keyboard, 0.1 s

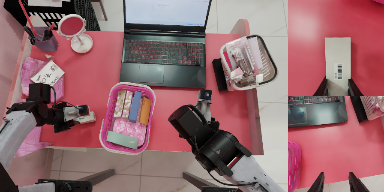R 148 665 113, 11 86 50, 98 -2 -19, 41. L -289 813 140, 37 93 8, 20 1 -98, 30. Camera 844, -3 96 28, 100 3 0

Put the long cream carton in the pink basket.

L> x5
